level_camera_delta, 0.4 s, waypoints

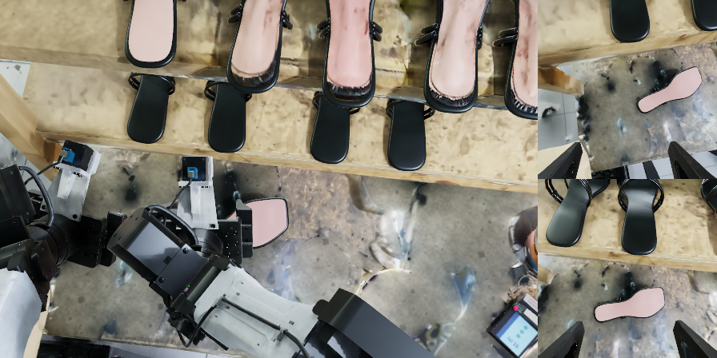R -84 773 237, 1 68 73, 100 -1 -1, 81. L -240 771 229, 16 82 54, 96 0 -29, 80. Camera 1069, 0 94 34, 100 0 0

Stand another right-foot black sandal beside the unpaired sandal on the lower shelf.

R502500500500500500501 L500500500500500500501
